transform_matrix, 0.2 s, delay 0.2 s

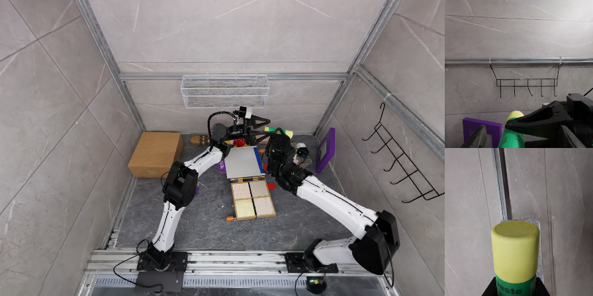R 399 -164 370, 97 -24 -7, -4 11 -99, 30. L 398 -115 401, -11 -94 33, -99 11 -1, 65. Camera -122 54 892, 65 1 -76, 1 -100 0
right matrix: -0.246 -0.041 0.968 0.399 -0.964 0.110 -0.240 -0.164 -0.097 -0.993 -0.066 0.370; gripper: 0.030
left matrix: 0.032 -0.993 -0.110 0.398 0.331 0.114 -0.937 -0.115 0.943 -0.006 0.332 0.401; gripper: 0.065

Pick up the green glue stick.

right matrix: -0.225 -0.056 0.973 0.401 -0.971 0.098 -0.219 -0.160 -0.083 -0.994 -0.076 0.365; gripper: 0.000
left matrix: 0.088 -0.993 -0.081 0.411 0.291 0.103 -0.951 -0.135 0.953 0.060 0.298 0.369
